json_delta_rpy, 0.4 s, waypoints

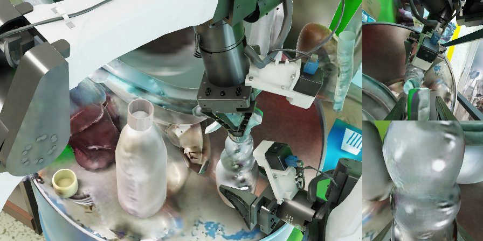R 328 -118 48, 45 85 -26, 89 -46 1, 67. L 325 -91 205, -8 -34 -94, -100 6 6, 41. Camera -116 -36 784, 58 3 -81, 18 -98 10

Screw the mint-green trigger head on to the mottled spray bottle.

{"right": {"position": {"x": 3.1, "y": 4.8, "z": 19.2}, "rotation": {"roll": 1.6, "pitch": -4.6, "yaw": 3.4}, "grip": 0.36}, "left": {"position": {"x": 5.6, "y": 0.2, "z": 17.5}, "rotation": {"roll": -1.8, "pitch": -1.8, "yaw": 1.6}, "grip": 0.45}}
